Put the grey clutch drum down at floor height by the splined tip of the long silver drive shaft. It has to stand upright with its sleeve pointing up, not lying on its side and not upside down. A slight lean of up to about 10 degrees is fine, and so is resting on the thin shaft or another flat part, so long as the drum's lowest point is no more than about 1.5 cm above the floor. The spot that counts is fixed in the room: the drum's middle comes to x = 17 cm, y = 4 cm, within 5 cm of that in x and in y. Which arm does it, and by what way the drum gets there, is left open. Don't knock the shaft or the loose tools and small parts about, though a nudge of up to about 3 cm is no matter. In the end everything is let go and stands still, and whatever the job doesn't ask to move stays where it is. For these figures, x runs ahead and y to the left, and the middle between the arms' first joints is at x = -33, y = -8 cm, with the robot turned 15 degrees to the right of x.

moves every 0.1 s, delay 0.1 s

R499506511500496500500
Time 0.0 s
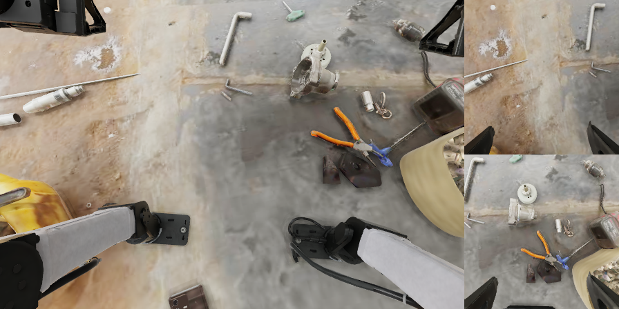C573 R572555302502587549600500494092 L442557316502588547600502491092

R499513522501492500500
R497520532501487501491
R494524535500484502491
R493519528500485502495
R491518527501484502493
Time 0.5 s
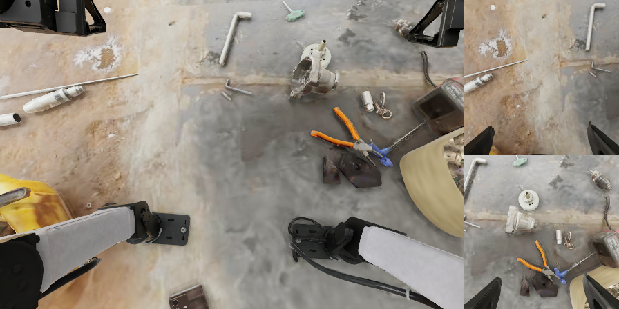C573 R573562314497587549600500506083 L442557316502588547600502491092

R491519530502482503493
R491517527502483503500
R490522528501481503492
R489521530502479503492
R490518527502481503500
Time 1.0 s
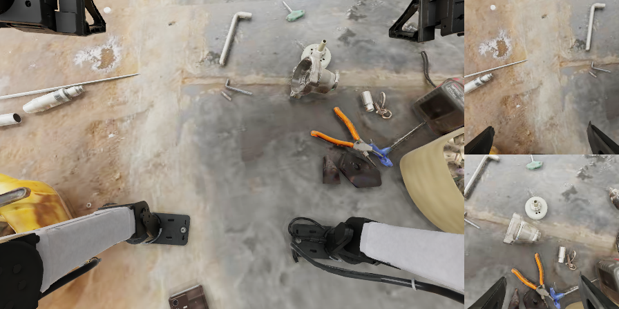C573 R572571326486586549597501525070 L442557316502588547600502491092

R489519528503480503492
R489515532506478502492
R490511529506480502500
R489512530506480503492
R489512533507479503493
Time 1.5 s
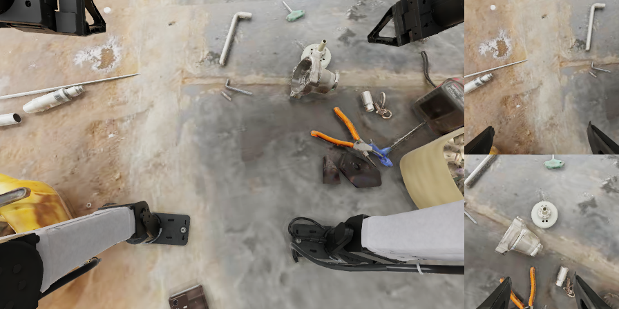C573 R571583336474587543589504546059 L442557316502588547600502491092

R489509531507481503500
R488513530507480503493
R486515531508479502493
R486512528508481502500
R483516526506482503494
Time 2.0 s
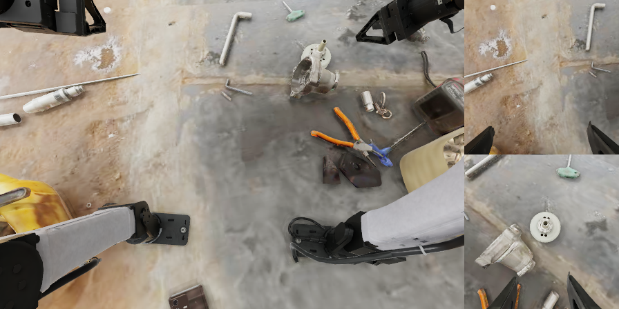C573 R570593347464585538577504564049 L442557316502588547600502491092

R483515526506483503494
R483515525507484503500
R486508518506488503500
R486505514506490503500
R487502514506492502500
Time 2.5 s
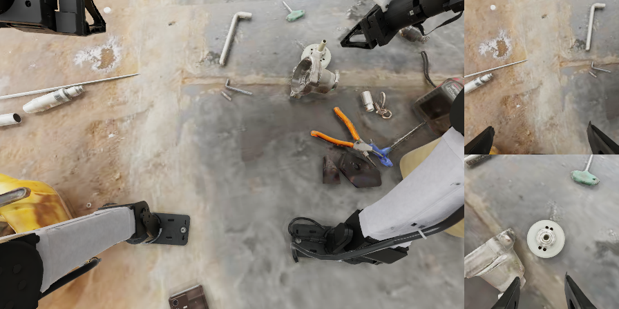C573 R567602352457584534567504575044 L442557316502588547600502491092

R486503514505493502500
R487505512504493503500
R488504511504494503500
R489502511504495503500
R489501510503495503500
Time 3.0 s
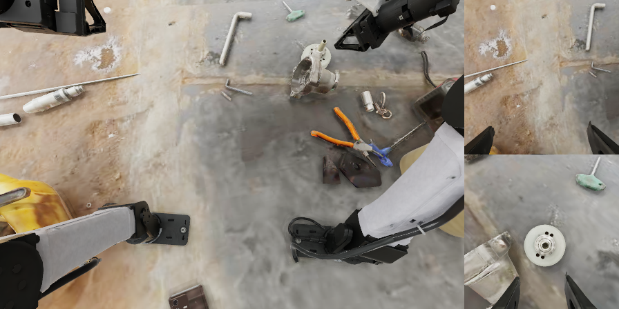C573 R565606355456583534563502578044 L442557316502588547600502491092

R488502510503495503500
R489503510503495503500
R490499509504496503500
R491496508503496503500
R491495507503497503500
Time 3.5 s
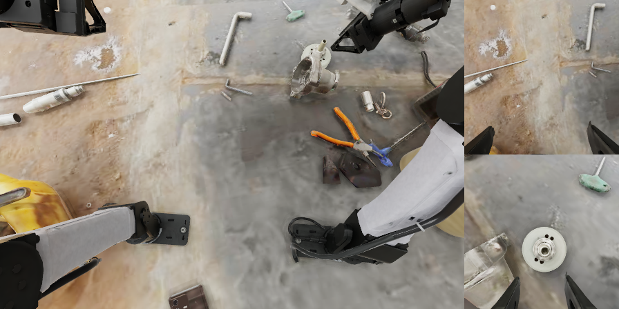C573 R565608356455583533561502579044 L442557316502588547600502491092

R491495507503497503500
R491495506502497503500
R491495506502497503500
R492496505502498502500
R495498502
